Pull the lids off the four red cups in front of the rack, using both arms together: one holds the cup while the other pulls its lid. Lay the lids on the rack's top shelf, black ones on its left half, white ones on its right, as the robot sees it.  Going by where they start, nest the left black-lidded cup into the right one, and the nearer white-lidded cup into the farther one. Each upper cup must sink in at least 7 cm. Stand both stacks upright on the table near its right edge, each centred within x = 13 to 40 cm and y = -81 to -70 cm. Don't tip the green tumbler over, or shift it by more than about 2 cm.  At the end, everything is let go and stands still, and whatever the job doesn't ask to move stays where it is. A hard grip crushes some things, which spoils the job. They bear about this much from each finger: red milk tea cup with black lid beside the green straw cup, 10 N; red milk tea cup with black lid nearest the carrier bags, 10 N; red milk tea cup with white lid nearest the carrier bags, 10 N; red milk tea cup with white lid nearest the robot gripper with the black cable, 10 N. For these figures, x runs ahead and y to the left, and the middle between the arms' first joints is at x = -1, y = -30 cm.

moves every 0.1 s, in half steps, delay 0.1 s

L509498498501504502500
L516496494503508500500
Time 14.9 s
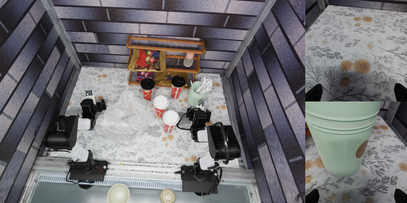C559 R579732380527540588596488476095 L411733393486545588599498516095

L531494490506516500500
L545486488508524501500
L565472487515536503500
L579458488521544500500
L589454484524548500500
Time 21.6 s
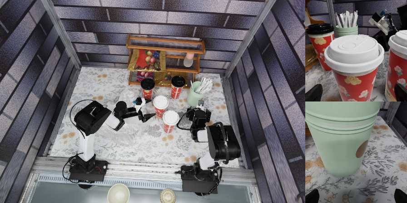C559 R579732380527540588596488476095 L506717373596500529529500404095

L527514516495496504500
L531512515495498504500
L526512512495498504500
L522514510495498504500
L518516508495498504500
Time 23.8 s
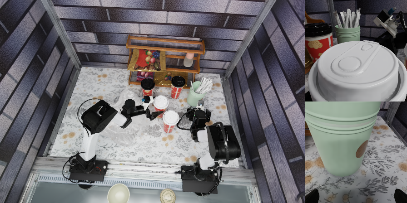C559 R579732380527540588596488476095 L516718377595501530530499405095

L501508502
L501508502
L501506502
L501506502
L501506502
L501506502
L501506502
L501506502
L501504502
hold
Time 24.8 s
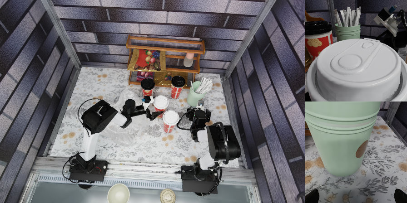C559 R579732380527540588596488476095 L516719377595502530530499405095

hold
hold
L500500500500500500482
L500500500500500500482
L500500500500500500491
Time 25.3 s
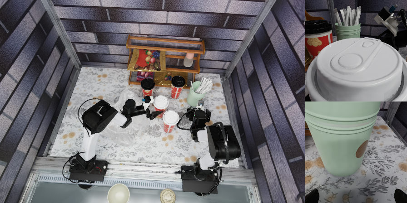C559 R579732380527540588596488476095 L516719377595503530530498405082

hold
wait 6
L500500500500500500505
L500500500500500500505
hold
hold
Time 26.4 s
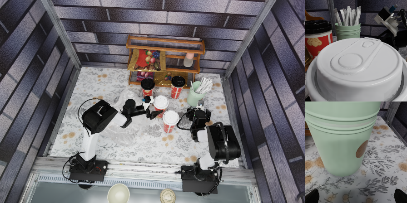C559 R579732380527540588596488476095 L516719377595503530530498405082

hold
hold
L500500500500500500494
L500500500500500500494
hold
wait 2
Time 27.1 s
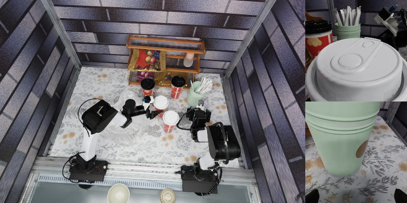C559 R579732380527540588596488476095 L516719377595503530530498405078

hold
hold
hold
hold
hold
L500500500500500500504
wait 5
L500500500500500500494
L500500500500500500494
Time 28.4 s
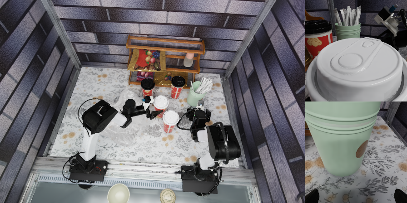C559 R579732380527540588596488476095 L516719377595503530530498405080

hold
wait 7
R496494498502496499500 L500478500
R492486497503490500500 L500458500
R485474495506484500500 L500430500
R477468491506478500500 L499400498502504499500
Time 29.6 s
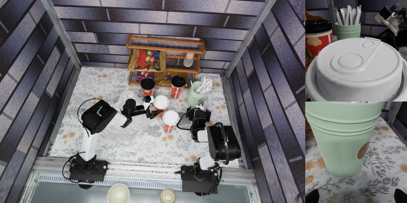C559 R578731380525539589597489478095 L516719377595505530531497405078

R481478490503480500500 L499400498505504496500
R475476487503472500500 L497394500505508496500
R467470483503464500500 L496402495502516499500
R458458478506456500500 L496412493500518500500
R451450479508450501500 L493414492502518499500
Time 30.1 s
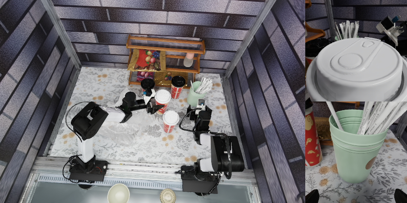C559 R574722379511532594599491491095 L518703378596504527527498404078

R444456477507446502500 L492440491502514499500
R441462477503444503500 L492462488502510499500
R438462477501444504500 L491474489502506499500
R436452478504444505500 L489472493
R436440481507442508500 L490468495505504496500
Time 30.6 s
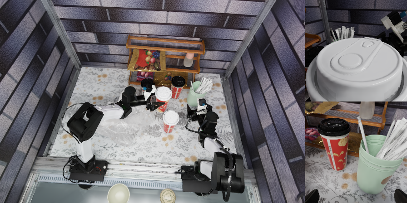C559 R567711375483524595598492519095 L518697377598505521522496402078

R438436480509442508500 L490466495506504495500
R436438478508442509500 L489464496506502495500
R437440475506442510500 L490462498506502495500
R435440474508442512500 L490462498506502495500
R436436471508444512500 L490462498508502493500
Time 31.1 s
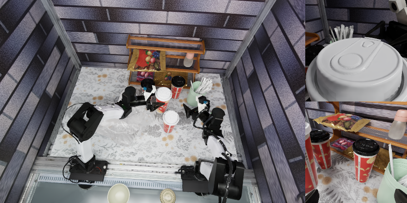C559 R557699373452516586587495549095 L518698377598506521521495402078

R433440471506444513500 L490460498508502493500
R433442471505444515500 L490460498508502493500
R431448472500444516500 L490460498508502493500
R433448471500446516500 L489460499508502493500
R433450473502450514500 L490460498508502493500
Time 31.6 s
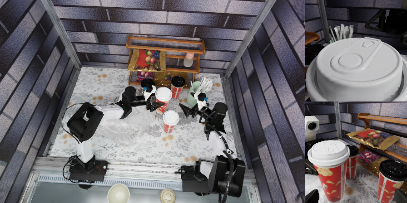C559 R546688369427508568568498573095 L518698377598506520521495402078

R436456478502458514500 L490462498508502493500
R456470485501470510500 L493466498506502495500
R462480496501480507500 L495468497506500495500
R469484503501488504500 L493468498506500495500
R468486506500492503500 L493468498506500495500
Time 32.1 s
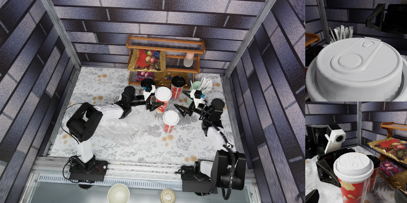C559 R537683367414502551551501586095 L518697377598505520520496402078

R474490509 L493468498506500495500
R480492514 L493470498506500495500
R483496517 L493470498506500495500
R484496519 L494474500506500495500
R483496517 L494480500
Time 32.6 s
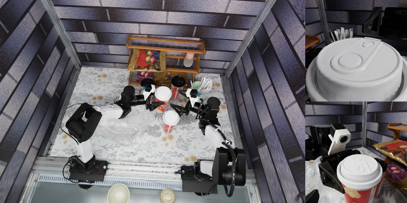C559 R532683367412501548548501588095 L517696377598504520520497402078

R484494519 L496482501
R490494516 L496482501
R495492512 L496482501
R498492510 L496482501
R498492507 L496482501
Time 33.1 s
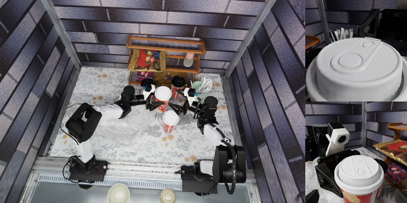C559 R530683368412502548548501588095 L517695377598504520520497402078

R498492507 L497482500
R498492507 L499484498
R498492507 L499488498
R498492507 L500494497
R498492507
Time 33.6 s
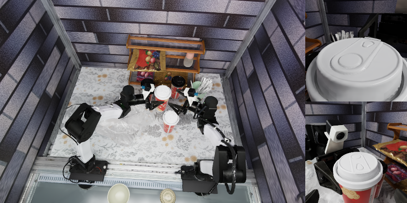C559 R530683369412501548548501588095 L517694377598502520520498402078

R497494505
R498500504
hold
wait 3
R485504507
R472506516
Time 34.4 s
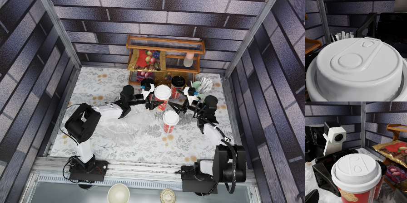C559 R529682369413501549549501587095 L517693377598502520520498402078

R461506523
R461502525
R477498520
R482494518
R483494517
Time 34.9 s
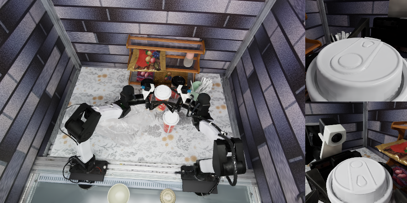C559 R522684373412502547547503588095 L517693377598502520520498402078

R477494517
R484496511
R488496510
R489496512
R486496512
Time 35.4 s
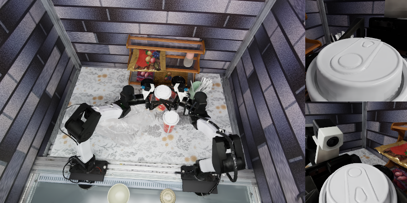C559 R518684375412502548548502588095 L517693377598502520520498402078

R485498510
R485498510
R491496508
R497496505
R500496503
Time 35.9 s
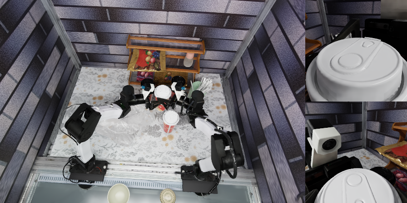C559 R516684377412502548548502588095 L517693377598502520520498402078

hold
hold
R500498500501500502492
R500496500503498500492
hold
hold
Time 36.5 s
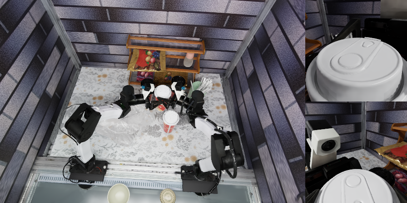C559 R516684377413502549549502587090 L517693377598502520520498402078

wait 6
R500492500504500502500 L498508501497500503500
R502484499507500502500 L497518500494500505500
R504470499513500502500 L496534498489500509500
R506456498518500503500 L495550497485500513500
R506444498525502505500 L495566497479500515500
R507430496529502507500 L492582497474500519500
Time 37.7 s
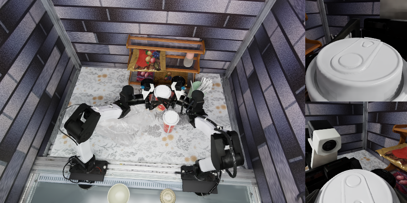C559 R515683377412501547547501588090 L516693377598502521521498402078

R510416494535502507500 L490598495470500523500
R513404494542502509500 L488612495465500527500
R515396493545504509500 L489612496465500527500
R516390494547504509500 L490610498467500526500
R518384493549506511500 L490612498465500527500
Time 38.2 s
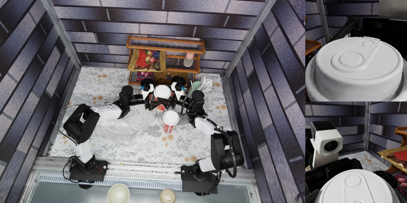C559 R515682376411500545545500589090 L516692376598501520520499402078

R519378492552506511500 L490614498465500527500
R520382493549508511500 L490614501465498527500
R516408489536506508500 L493588504474498519500
R512454490518504506500 L497552508486498512500
R510476494508504503500 L497540508491498508500
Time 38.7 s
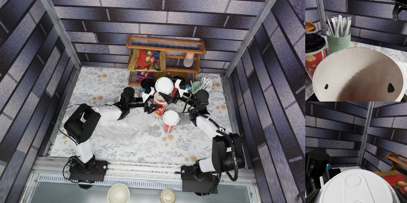C559 R516667375412485544547481586090 L515702374597512519520489403078

R512476495507504505500 L498540510491498508500
R512476495507504505500 L498538510491498508500
R510474494507504505500 L498538510491498508500
R509478495505504503500 L498538510491498508500
R509482495 L498536510492498507500
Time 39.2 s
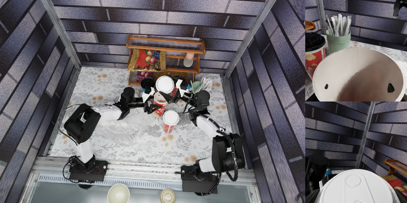C559 R517664375412482544547477585090 L515702374597513519520489403078

R509486498 L498536510492498507500
R509488498 L498532510492498507500
R509488498 L497526508494498505500
R509490498 L497524508495498504500
R509490498 L497522508495500504500
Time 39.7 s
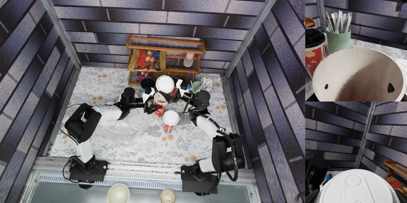C559 R517663375412481544547476585090 L515704375597514519521487403078

R507492496 L498522507495500504500
R506494498 L498522507495500504500
R507496499 L500522506495500504500
R506496500 L500522506495500504500
R506496500 L500522506495500504500
R506496500 L500522506495500504500
R506496500 L500522506495500504500
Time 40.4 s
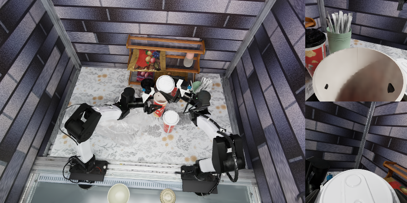C559 R517663374412481544547475584090 L515704375597514519521487403078

R506496500 L500518506
R506498500 L500510503
R504500502
R503504503
R503506503
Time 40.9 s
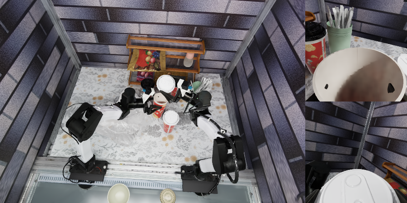C559 R518661374413480544548475584090 L515707375597516519521485403078

R501506502
R501506502
R501506502
R500506503
R500508503
R500506503
R505506509494504500500 L501498502506496498500
R510506518493510498500 L503498503509494495500
R519506531492518497500 L504502505516490491500
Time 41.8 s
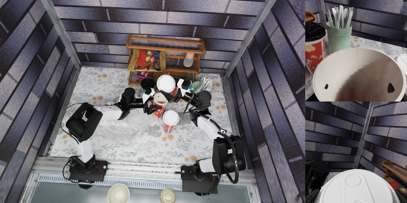C559 R518662375413480545549476584090 L515707375597516519521486403078

R527502540490526495500 L504508505521486487500
R536504554489534493500 L504522505524482488500
R542506564485540492500 L505528503528482487500
R547512573484546493500 L506538500524486488500
R549514576482548492500 L503544500518490490500
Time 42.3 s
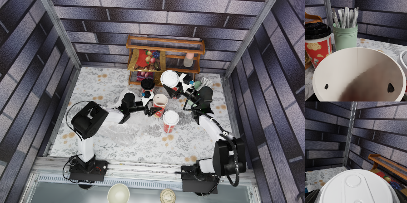C559 R524661383422485561563481576090 L515713377596510526527494404078

R551518578481550493500 L501528502513492491500
R554518578479550494500 L502510499512494492500
R553524581478552495500 L502498496509496495500
R552532582475550495500 L502498493505496496500
R550536583475550495500 L502498493
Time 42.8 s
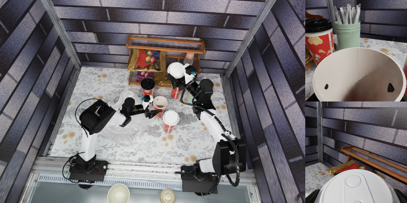C559 R533659396444493582582486555090 L515719378596505529529499404078

R550534581475550495500 L502500493
R549532576476550497500 L501504492
R545530574476550500500 L501504492
R544530573477550501500 L501506492
R544530573477550504500 L502504493
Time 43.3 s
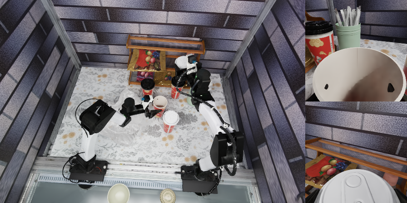C559 R544660410473504596596490527090 L515718378595504529530500404078

R545530572478550505500 L502504493
R546530569478548508500 L502506493
R530530548484534506500 L502504493
R525530542484532506500 L502504493
R518530537485528505500 L502504493
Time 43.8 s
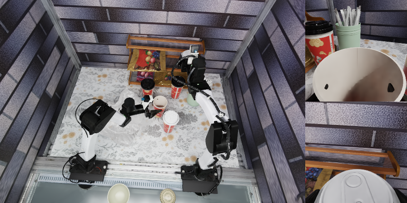C559 R553661423502513599600495499090 L515718378595504529530500404078

R515524542487526506500 L502504493
R508528530490518503500 L502504493
R505530525490516503500 L502504493
R501528523490514503500 L502504493
R498522525491512502500 L502504493
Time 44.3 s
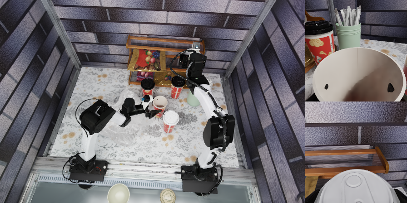C559 R558661428517518597599498483090 L515718377595504530530500405078

R495522525493510504500 L502502496
R494526521493508501500
R493528522493508501500
R494528524493508501500
R491524523494506502500
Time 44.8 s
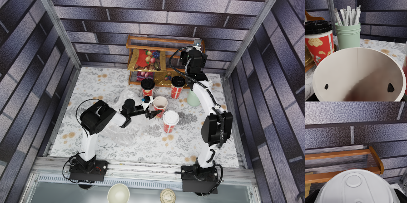C559 R560661430524520595597499475090 L515719377595504530531500405078

R489524518494504502500
R486524512
R485524510
R482524513
R481522511
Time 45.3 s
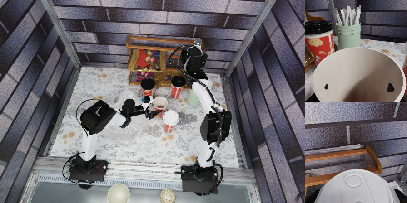C559 R562662431528522594596500472090 L515719377595504531531500405078

R481520511
R479520513
R479520513
R479520513
R480520514
R482520513
R482520513
R482522513
R482522513
R482522513
R481522511
R482522513
R484518511
R485514510
R487512509
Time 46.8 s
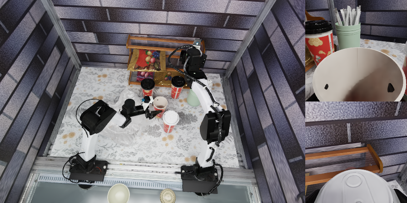C559 R561663432528523593596500472090 L515719377595504531531500405078

R487512509
R487512509
R487512509
R487512509
R488510508
R491504505
R494496502
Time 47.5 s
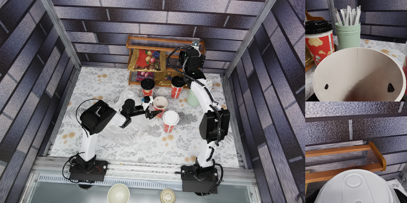C559 R560665433527524593596499472090 L515719377595504531531500405078

R498492501
R498492501
R498492501 L500500500500500500517
R498492501 L500500500500500500517
R498492501 L500500500500500500510
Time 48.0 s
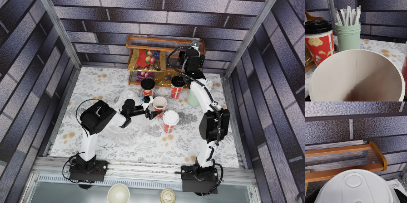C559 R559665433527524593596499473090 L515719377595504531531500405089

R498494501
R498494501
R498496501
R498496501
R498496501
R503494521 L481500493500500503500
R507494542 L463498487
R513498568500498500500 L440490483500500506500
